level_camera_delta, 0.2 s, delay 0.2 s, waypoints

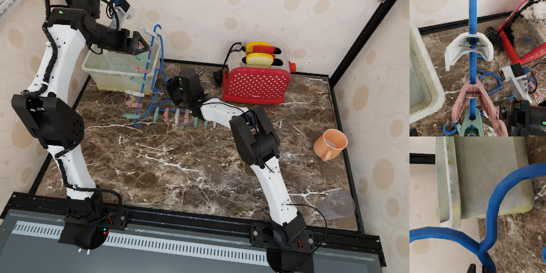R -146 708 649, -72 32 61, 29 94 -15, 6. L -207 532 657, 57 67 48, 80 -32 -51, 88. Camera 837, 2 86 51, 100 -3 0

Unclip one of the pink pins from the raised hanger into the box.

R500500500499500500494 L512512520505499501496
